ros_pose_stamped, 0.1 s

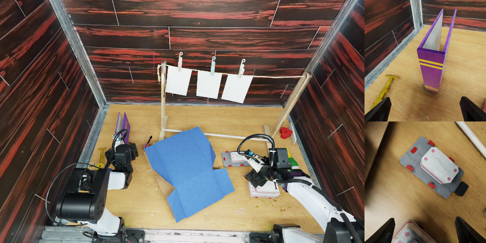R 277 -252 78, 48 25 -84, 66 -74 15, 82. L 376 367 87, 82 41 -41, 42 -91 -7, 91. Camera -101 53 893, 63 2 -78, 3 -100 0
right_pose: {position: {x: 0.2765, y: -0.2521, z: 0.0777}, orientation: {x: -0.888, y: -0.362, z: -0.281, w: 0.028}}
right_gripper: {position: 0.0823}
left_pose: {position: {x: 0.3756, y: 0.3665, z: 0.0869}, orientation: {x: -0.823, y: -0.160, z: -0.524, w: 0.147}}
left_gripper: {position: 0.0912}

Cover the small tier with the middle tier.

right_pose: {position: {x: 0.2655, y: -0.2639, z: 0.0991}, orientation: {x: -0.859, y: -0.454, z: -0.235, w: 0.018}}
right_gripper: {position: 0.0819}
left_pose: {position: {x: 0.3756, y: 0.3666, z: 0.0870}, orientation: {x: -0.823, y: -0.161, z: -0.524, w: 0.147}}
left_gripper: {position: 0.0914}
